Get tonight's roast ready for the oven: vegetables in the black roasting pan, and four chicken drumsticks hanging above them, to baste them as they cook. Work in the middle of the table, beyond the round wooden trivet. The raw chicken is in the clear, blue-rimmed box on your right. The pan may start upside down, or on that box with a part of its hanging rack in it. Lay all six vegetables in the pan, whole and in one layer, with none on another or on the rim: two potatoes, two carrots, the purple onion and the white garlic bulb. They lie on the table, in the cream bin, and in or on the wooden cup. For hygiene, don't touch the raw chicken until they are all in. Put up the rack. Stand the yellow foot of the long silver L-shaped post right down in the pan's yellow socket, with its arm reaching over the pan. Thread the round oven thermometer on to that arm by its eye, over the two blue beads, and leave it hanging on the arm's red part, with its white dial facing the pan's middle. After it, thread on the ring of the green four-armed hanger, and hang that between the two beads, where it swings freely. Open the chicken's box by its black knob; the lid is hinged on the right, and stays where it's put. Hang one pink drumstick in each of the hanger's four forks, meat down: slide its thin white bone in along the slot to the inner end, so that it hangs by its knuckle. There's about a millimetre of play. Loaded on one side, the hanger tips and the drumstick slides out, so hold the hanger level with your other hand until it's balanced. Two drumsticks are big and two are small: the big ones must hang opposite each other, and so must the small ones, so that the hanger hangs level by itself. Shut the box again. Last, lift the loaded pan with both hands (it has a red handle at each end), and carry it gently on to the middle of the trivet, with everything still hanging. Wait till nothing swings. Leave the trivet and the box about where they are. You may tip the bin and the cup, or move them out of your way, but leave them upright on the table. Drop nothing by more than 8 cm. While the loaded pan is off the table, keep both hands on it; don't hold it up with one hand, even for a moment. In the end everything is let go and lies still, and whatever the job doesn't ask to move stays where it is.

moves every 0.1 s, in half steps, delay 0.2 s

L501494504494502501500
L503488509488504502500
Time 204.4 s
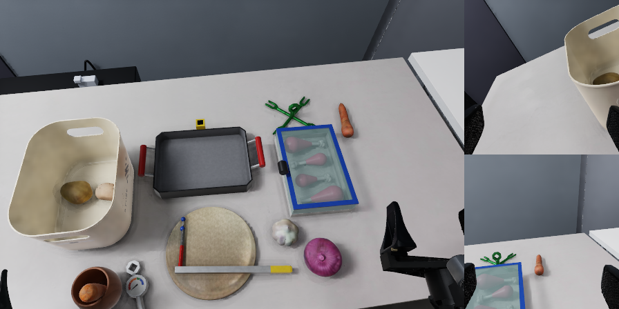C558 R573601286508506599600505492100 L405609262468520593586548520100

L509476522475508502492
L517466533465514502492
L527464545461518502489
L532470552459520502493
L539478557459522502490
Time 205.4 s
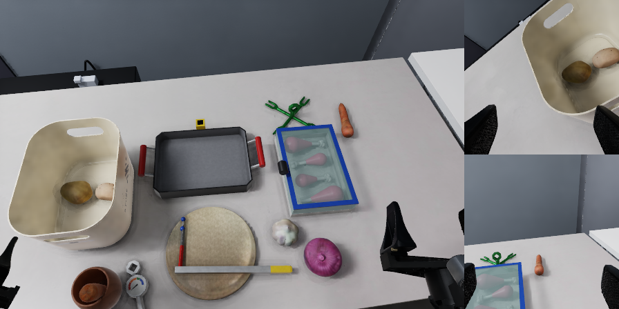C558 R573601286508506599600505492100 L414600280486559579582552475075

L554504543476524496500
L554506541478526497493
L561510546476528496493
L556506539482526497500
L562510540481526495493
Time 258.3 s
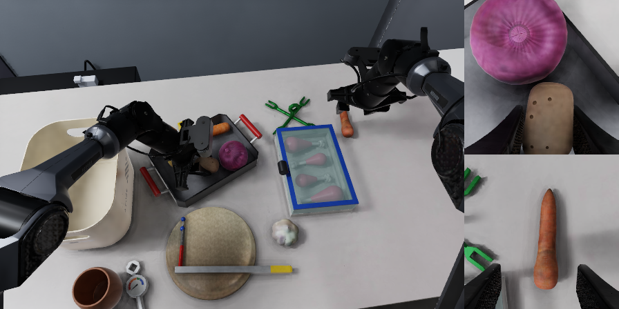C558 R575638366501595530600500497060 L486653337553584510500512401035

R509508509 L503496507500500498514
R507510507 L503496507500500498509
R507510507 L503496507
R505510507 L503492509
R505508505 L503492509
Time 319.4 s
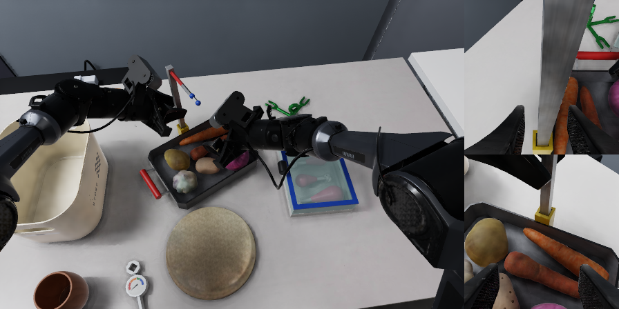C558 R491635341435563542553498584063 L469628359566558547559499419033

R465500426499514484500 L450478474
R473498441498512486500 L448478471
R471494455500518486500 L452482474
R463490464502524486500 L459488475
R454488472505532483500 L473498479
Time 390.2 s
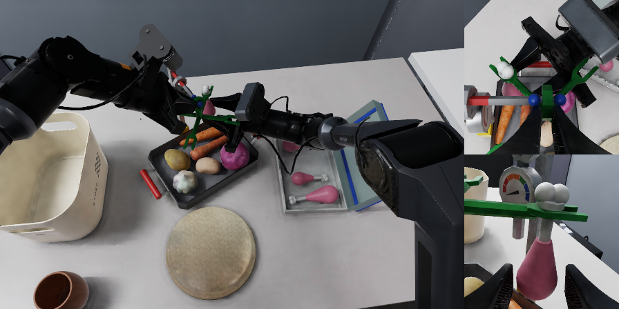C558 R489626354408515537536489593041 L480602338559571538557496418007

R509500495
R517500493
R537498486496502499500
R555494485496506501500
R559496485485514506500
R557500487476522508500
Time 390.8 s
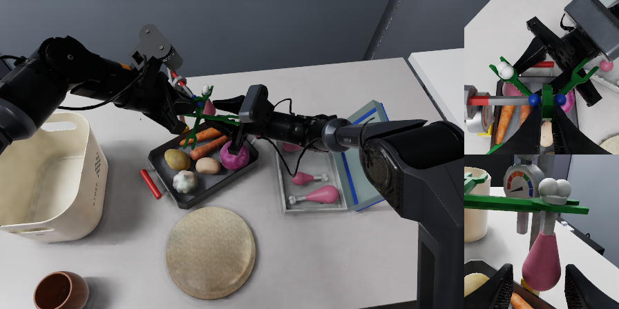C558 R493626352409516537537492593041 L480602338559571538557496418007

R552504490468528511500
R551504496466532513500
R553506498464534512500
R555510501462536510500
R555510501460538510500
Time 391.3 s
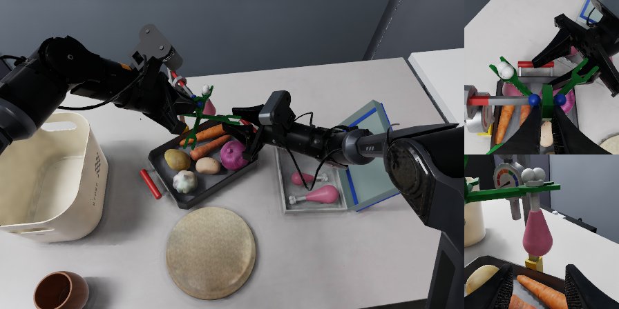C558 R503626348414519548551513585041 L480602338559571538557496418007

R556512503460538510500
R559512510464540508500
R562512518468540507500
R568512531473544502500
R570512542476546498500
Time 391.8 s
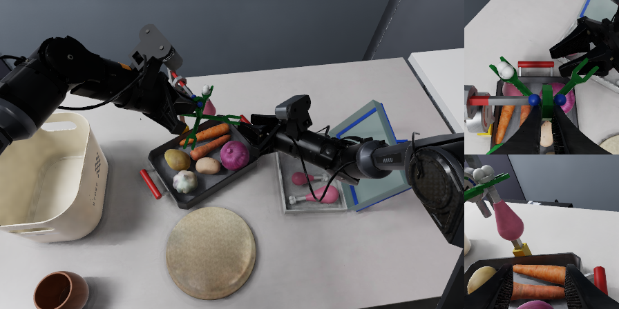C558 R512628348426528562567537564041 L480602338559571538557496418007

R577512549476548496505
R583512554479550495505
R585510552479550495505
R583506550478550497500
R580506541478550498505
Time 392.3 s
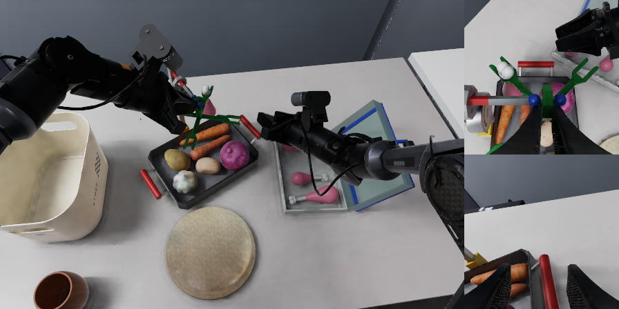C558 R526631355449540576584543534045 L480602338559571538557496418007

R577506535476548500500
R571508524473546502505
R567508513471542503500
R556510503468540509500
R549510496468538511500
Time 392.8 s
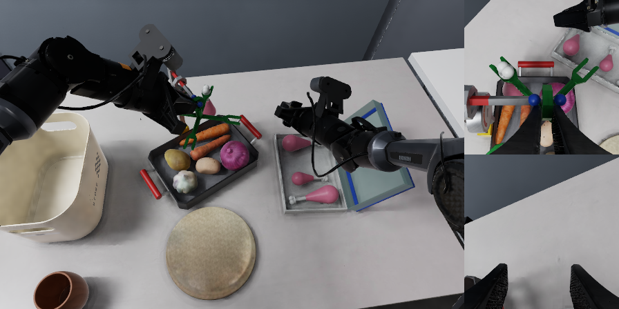C558 R539633360474555580589546497050 L480602338559571538557496418007

R538510488465536515505
R531510481465534519505
R516508474464530521506
R507506471464528525500
R493500467463524528500
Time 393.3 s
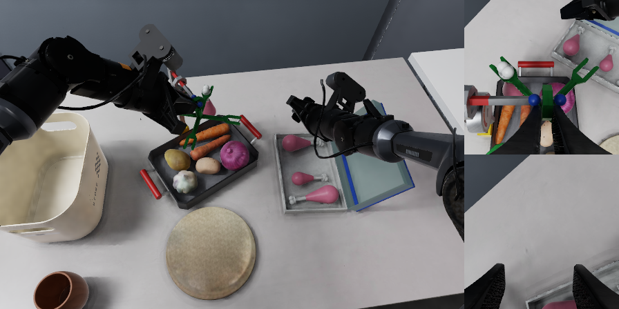C558 R546636357486571569579550465055 L480602338559571538557496418007

R482498463463520530500
R470492461464516533505
R464488460464514535505
R465486464464512533505
R467484468464512533500
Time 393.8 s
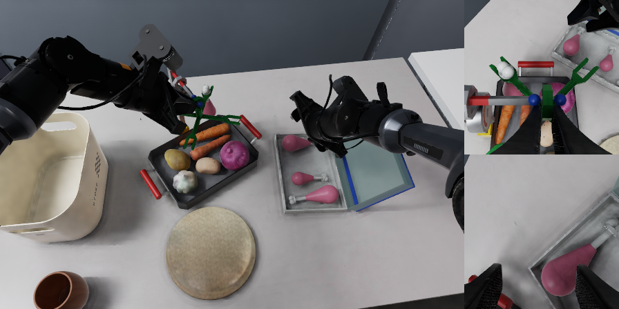C558 R541636349479583552561553440060 L480602338559571538557496418007

R479490478465516529500
R490496486463520527500
R507508495462526522500
R518520499459526518500
R518520499468520511500
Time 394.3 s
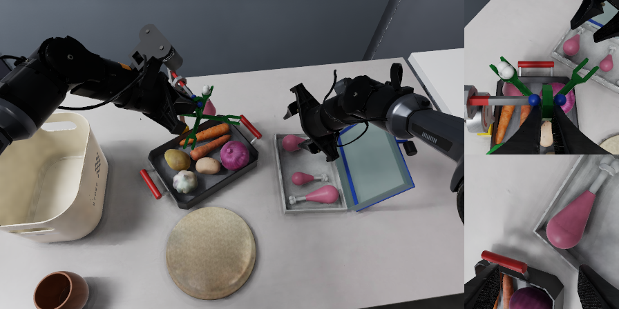C558 R537633345468588536543547423062 L480602338559571538557496418007

R518520499473516506500
R518518499477514504500
R520520501477514504500
R520520501477514504500
R516516499483508503500
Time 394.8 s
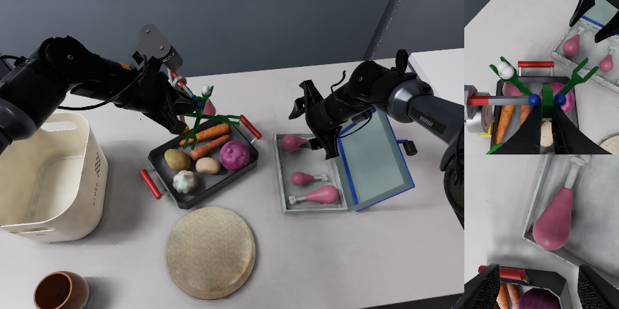C558 R540635346466590525528535411062 L480602338559571538557496418007

R514514498483508503500
R516514499481508503500
R514514498484506501500
R511512496490504500500
R509510495494500499500
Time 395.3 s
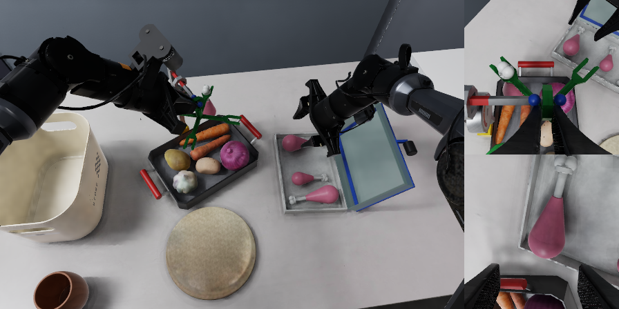C558 R542637347465591519520528406062 L480602338559571538557496418007

R507508497
R507508495
R507508497
R507508497
R504504499
hold
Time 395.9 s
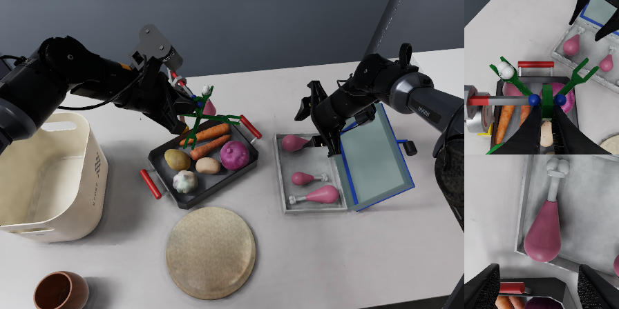C558 R543638347465592518520526405062 L480602338559571538557496418007

hold
hold
hold
R496512501
R491522505500502498500
R484538510501502496494
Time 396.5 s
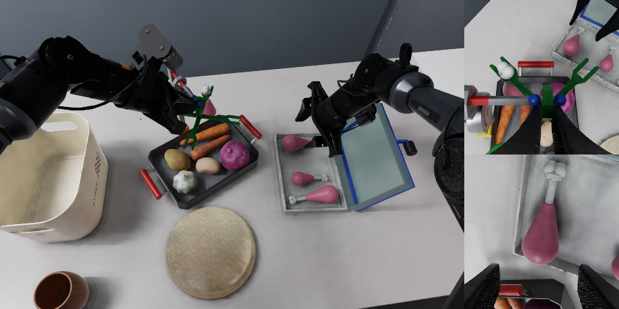C558 R543638347465592517520525405062 L480602338559571538557496418007

R480546511501504496494
R480546511501504496495
R484532510
R487526508
R491522509
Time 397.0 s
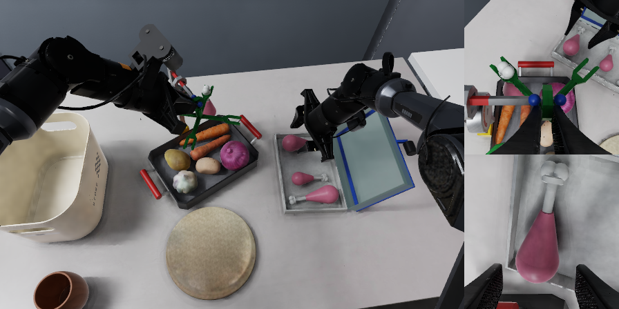C558 R540646348467593516521523405057 L480602338559571538557496418007

R491520509
R489518508
R487516508
R487516508
R487516508
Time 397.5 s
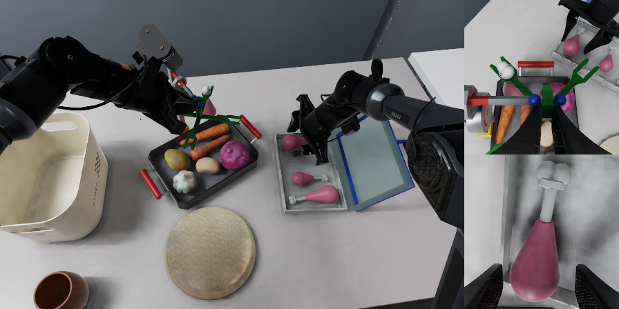C558 R540650348468594515520523405057 L480602338559571538557496418007

R489510508
R491504509
R491498507
R491498507504502501492
R491498507504502501492
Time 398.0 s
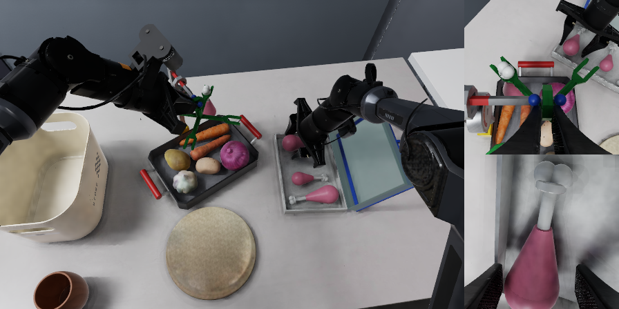C558 R539653349469594515521522405057 L480602338559571538557496418007

R491498507504502501485
R493498505504502501485
R496498501502502500485
R498498500500502500485
R498498498500502500492
